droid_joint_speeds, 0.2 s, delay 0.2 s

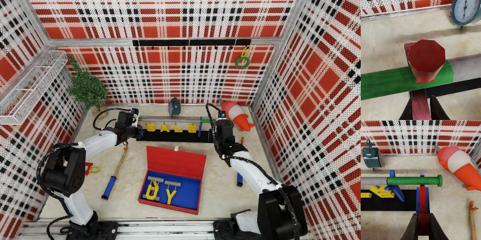R joints 13 77 49 -6 13 9, 400 -247 189, 85 -3 -53, -3 -100 0, 12. L joints -18 105 69 -10 -3 -3, 467 167 105, 67 -15 -72, -22 -98 0, 20. Camera -124 -61 882, 65 -1 -76, -1 -100 0

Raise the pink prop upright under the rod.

[-0.01, 0.00, 0.00, 0.03, -0.01, -0.01, 0.91, 0.01, 0.00, -0.01, 0.01, -0.01, 0.00, 0.41]
